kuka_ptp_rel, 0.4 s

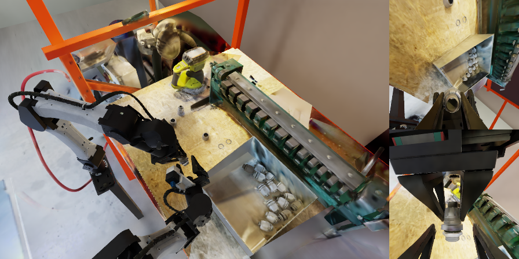R joints 12 83 24 59 -61 -35, 282 -19 205, 29 96 -1, 79 -23 56, 60. L joints -45 79 72 -48 -13 -110, 276 4 219, 55 -24 -80, 75 -27 60, 26. Camera 137 -301 875, 30 47 -83, 85 -52 1

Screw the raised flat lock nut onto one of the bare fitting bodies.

R: GRIP(60.5)
L: PTP_REL {A1 -0.01, A2 0.05, A3 0.16, A4 -0.09, A5 -0.04, A6 -0.04}
L: GRIP(0.0)
